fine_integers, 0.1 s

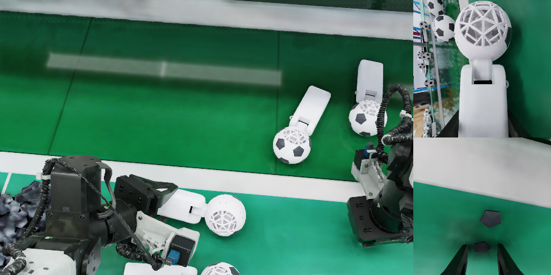R 244 -239 13, -1 0 -100, 21 -98 0, 34. L 258 84 47, 59 -56 -59, -60 18 -78, 44. Camera -20 -5 709, 52 5 -85, 10 -100 0
24368,-23933,1313,-31222,-3296,212,3373,25764,8439,4727,-13598,22233,-12835,4378

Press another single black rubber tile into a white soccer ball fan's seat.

24368,-23933,1313,-31222,-3296,212,3412,25588,8494,4431,-13716,22295,-12657,0
